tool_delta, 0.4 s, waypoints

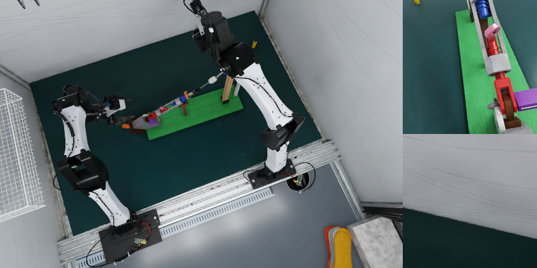R 7 717 552, -28 46 84, 86 -27 44, 41. L -275 924 335, 87 42 26, 20 19 -96, 63. Camera 1093, 0 97 25, 100 0 0

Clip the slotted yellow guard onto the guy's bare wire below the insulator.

R425626592499484510499 L500500500500500500501
